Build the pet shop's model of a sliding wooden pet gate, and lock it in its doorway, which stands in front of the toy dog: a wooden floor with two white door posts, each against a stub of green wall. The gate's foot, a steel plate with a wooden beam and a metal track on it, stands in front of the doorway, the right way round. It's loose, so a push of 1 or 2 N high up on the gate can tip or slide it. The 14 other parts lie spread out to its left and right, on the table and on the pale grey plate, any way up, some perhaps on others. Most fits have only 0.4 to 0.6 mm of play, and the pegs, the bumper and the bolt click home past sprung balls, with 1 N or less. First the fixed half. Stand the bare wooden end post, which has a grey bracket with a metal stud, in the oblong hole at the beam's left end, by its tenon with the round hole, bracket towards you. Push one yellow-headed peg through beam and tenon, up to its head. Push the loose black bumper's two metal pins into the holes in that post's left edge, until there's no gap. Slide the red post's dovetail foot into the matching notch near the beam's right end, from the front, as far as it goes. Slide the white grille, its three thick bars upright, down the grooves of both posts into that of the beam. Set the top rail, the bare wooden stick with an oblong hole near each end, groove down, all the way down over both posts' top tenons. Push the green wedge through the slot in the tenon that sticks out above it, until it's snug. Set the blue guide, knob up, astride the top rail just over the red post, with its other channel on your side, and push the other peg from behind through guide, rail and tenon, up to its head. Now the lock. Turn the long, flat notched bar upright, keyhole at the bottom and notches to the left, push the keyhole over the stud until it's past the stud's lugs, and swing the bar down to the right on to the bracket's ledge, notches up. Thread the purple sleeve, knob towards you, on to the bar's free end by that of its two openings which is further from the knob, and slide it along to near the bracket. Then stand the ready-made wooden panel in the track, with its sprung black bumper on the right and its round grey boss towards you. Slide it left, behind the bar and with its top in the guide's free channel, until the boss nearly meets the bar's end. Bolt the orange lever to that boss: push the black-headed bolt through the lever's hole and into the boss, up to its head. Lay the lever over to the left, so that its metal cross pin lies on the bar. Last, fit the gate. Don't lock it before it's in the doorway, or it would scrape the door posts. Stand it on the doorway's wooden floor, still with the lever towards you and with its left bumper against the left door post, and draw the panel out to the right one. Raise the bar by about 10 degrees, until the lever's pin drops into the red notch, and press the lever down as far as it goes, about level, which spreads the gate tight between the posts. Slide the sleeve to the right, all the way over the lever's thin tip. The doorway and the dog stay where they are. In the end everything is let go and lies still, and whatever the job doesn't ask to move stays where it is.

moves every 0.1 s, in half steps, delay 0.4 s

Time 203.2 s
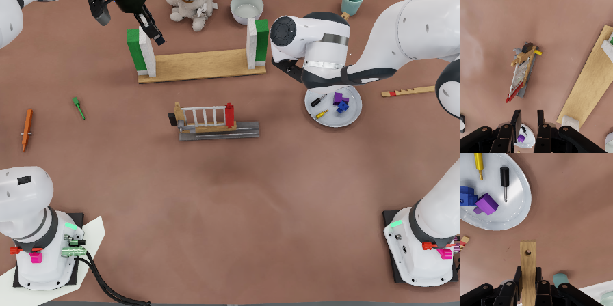C566 R566765454542579545421508560018e609646354 L451724433536592485465528589024e379640335

R446484495500468482490
R446484495500468482490
R447484494502468483490
R447484494503470481490
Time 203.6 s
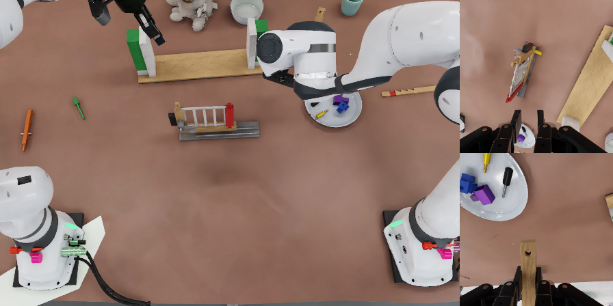C566 R555761452539575554410519540018e607646352 L451724433536592485465528589024e379640335

R447484494503470481490
R445484494501470480490
R443484494503468481490
R445484493504470479490
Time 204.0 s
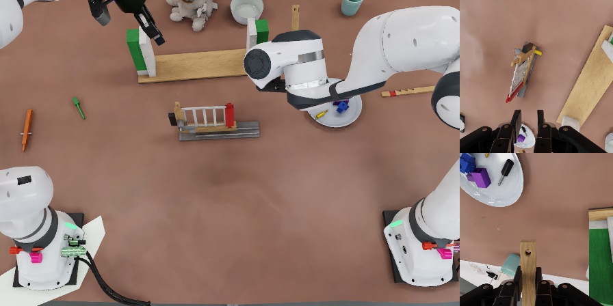C566 R544758450534569563406530517018e604647352 L451724433536592485465528589024e379640335

R445484493504470479490
R445482493504470479490
R443482494505470482490
R445484490505470480490
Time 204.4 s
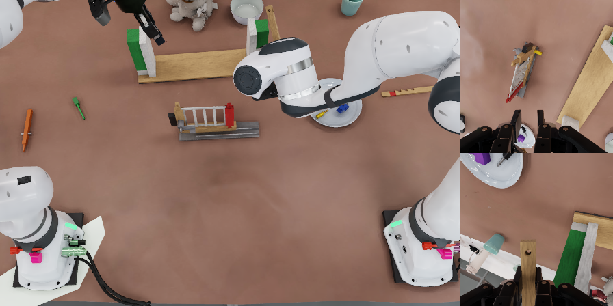C566 R533755448528564572410544496018e602647351 L451724433536592485465528589024e379640335

R443486489505470480490
R444484487505470480490
R444482483508470479490
R445482481508470479490
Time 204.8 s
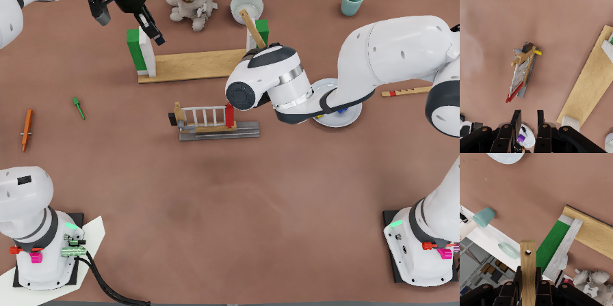C566 R521751446520558579421557478018e600648350 L451724433536592485465528589024e379640335

R444484478508472479490
R444484478508472479490
R442484477510472480490
R444484478510472480490
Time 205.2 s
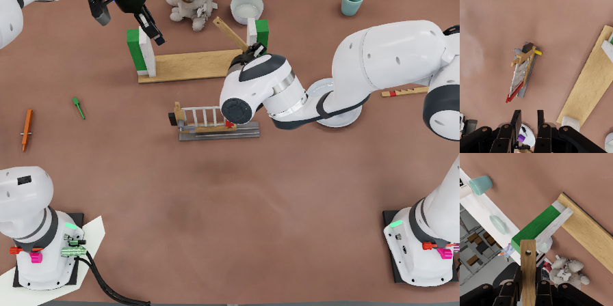C566 R509748442510552585437569465018e598649349 L451724433536592485465528589024e379640335

R441484484511472479490
R440482490511472479490
R440484494513472479490
R440484499513472479490
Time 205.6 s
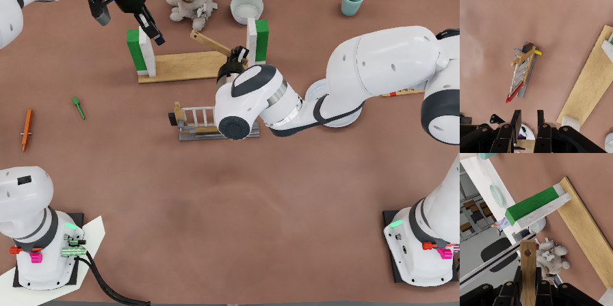C566 R498744437499545589457580459018e596649349 L451724433536592485465528589024e379640335

R440484503514472480490
R438484507514472480490
R445484508513476482490
R452486507510480485490
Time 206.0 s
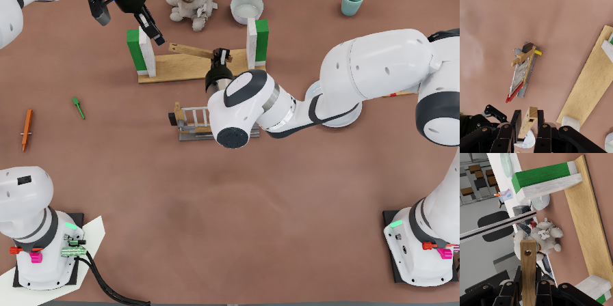C566 R486741435487538591479589460018e593651349 L451724433536592485465528589024e379640335

R462490505508484488490
R478496504505490494490
R482496504504492496490
R480494503504492493490
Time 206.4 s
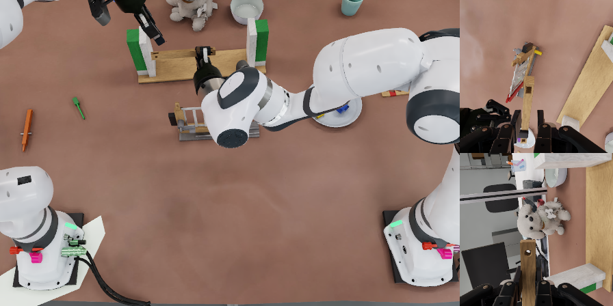C566 R475737435475532591498594466018e591653351 L451724433536592485465528589024e379640335

R478492504504492493490
R482496504504492496490
R483498503504492497490
R485496504504494496490
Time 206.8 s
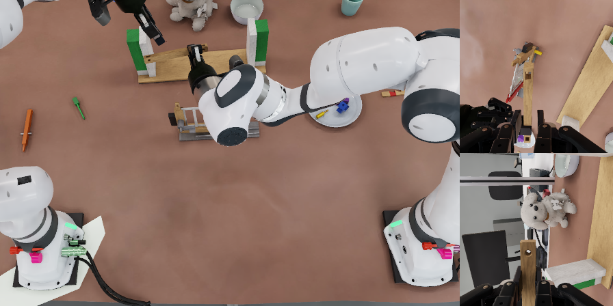C566 R470736436470531590506595470018e590654352 L451724433536592485465528589024e379640335

R482494504503494495490
R486498502502496496490
R492500503
hold
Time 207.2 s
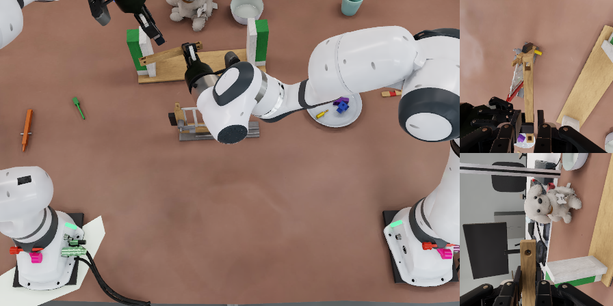C566 R467735436467529590510596473018e589655352 L451724433536592485465528589024e379640335

hold
hold
L504518496
L509532491
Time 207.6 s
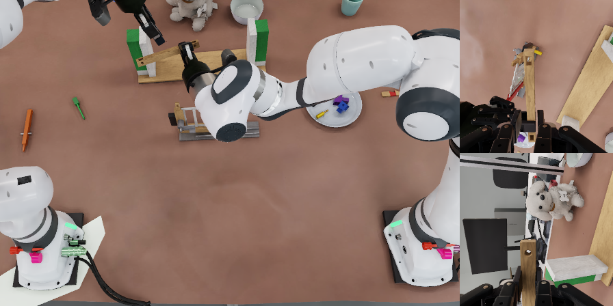C566 R466735437466529589512596473018e588655353 L451724433536592485465528589024e379640335

L513536493
L513524497
L509516500
L507516499
L507516499
L507514499
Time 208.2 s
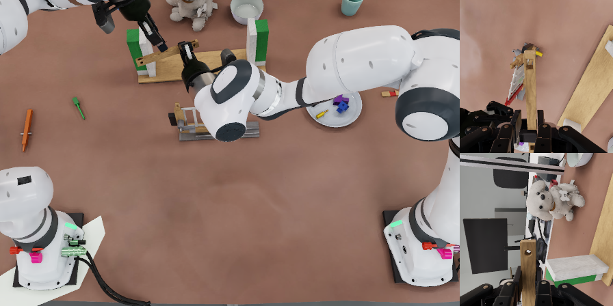C566 R466735437466529589512596473018e588655353 L453730431536592485465528589024e379640335

L507514499
L507514499
L504512500
L502506501
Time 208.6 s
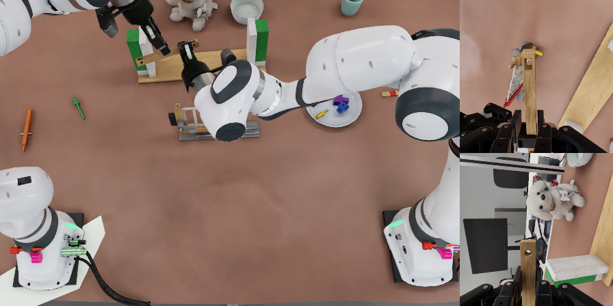C566 R466735437466529589512596473018e588655353 L454733431536592485465528589024e379640336

hold
hold
hold
L502500501498500499476
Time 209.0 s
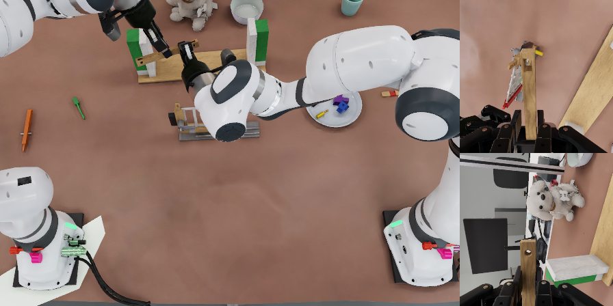C566 R466735437466529589512596473018e588655353 L455735430536592485465528589024e379640337

L502500501498500499476
L500500500498500499478
L501498498500500500485
L501498498500500500486
L501498498500500500486
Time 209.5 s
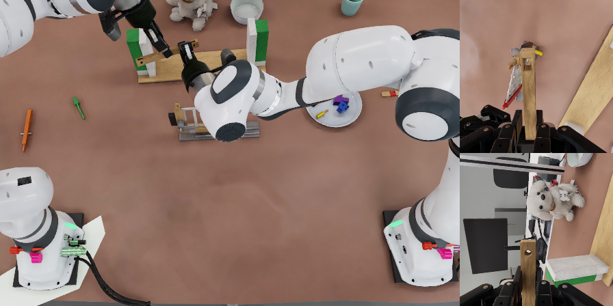C566 R465735437466529589512596474018e588655353 L455735431536592485465529589014e379640337

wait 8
R502502501500500500514
R502502501500500500510
R502500501500500500510
L496502504
R497496496 L492506507
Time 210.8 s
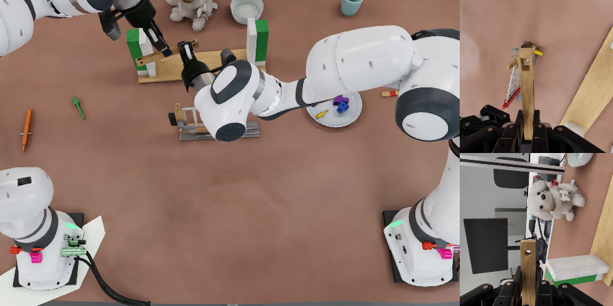C566 R466735437466529589512596474018e588655353 L455735431536592485465529589014e379640337

L496504504
hold
hold
hold
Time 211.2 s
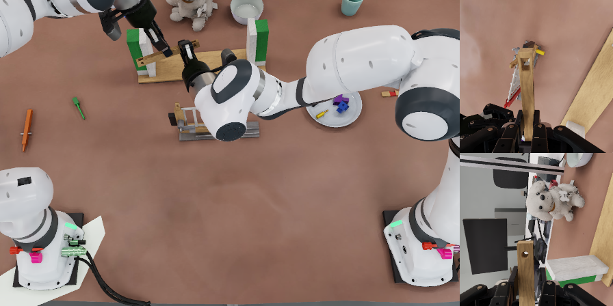C566 R466735437466529589512596473028e588655353 L455735430536592485465529589014e379640337

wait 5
R505494485
R512490468
R523484451
R527482446
R537486449498498499500 L516516486504506502490
R544488453497496501500 L531532473510512503490
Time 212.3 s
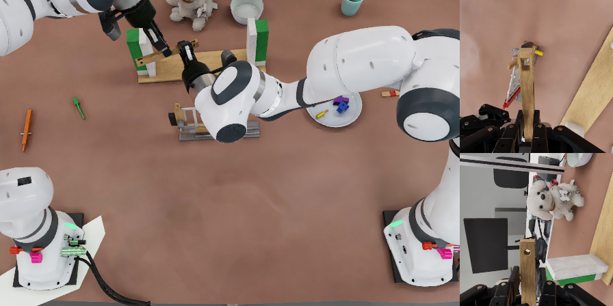C566 R466734434465529589512596474028e590654351 L455735431536592485465529589014e379640337

R551490456 L541542463513514505490
R550490458496496500500 L536540464514512503490
R546492454496496500500 L531534466513514505490
R548494455494496499500 L533538465513514505490
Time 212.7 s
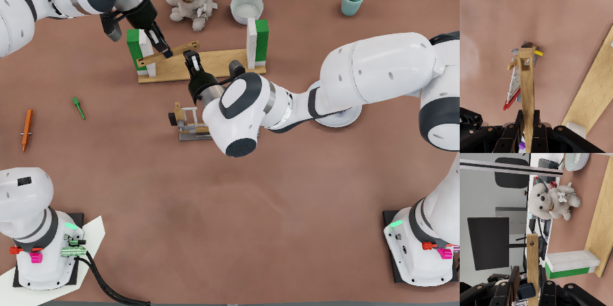C566 R473731423464530589513596473028e596648344 L458737428535593485469526591014e379640337

R545496451494496499500 L533538465513514505490
R541500449493494501500 L533538465514512503490
R538500447493492501500 L533538465513512502490
R537504445493492501500 L535540466512514504490
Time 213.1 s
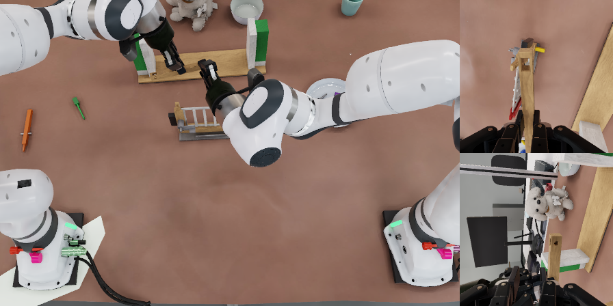C566 R483729414462532587513595471028e606643337 L466745421530595491478516596014e381640334

R531508444491490500500 L534540468513514505490
R527512442489490499500 L535538471513512505490
R516520441488488501500 L519524480508506502490
R506524440488488501500 L503508495
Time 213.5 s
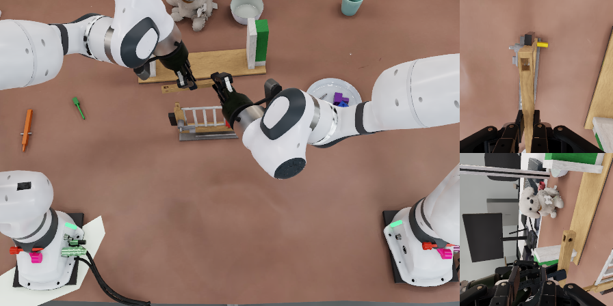C566 R491729403457536583514593467028e615639329 L474753413528596497488507599014e383640334

R486534448488488501500 L493498505
R469536460488488501500
R455534477491490500500
R453528492493494501500
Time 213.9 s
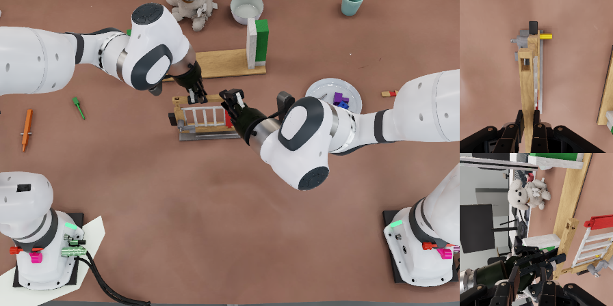C566 R495733390450542576517591462028e620638324 L478758409526596501493500600014e384641336

R458518499
R477510497
R483508498500498500500
R480508499497496501500
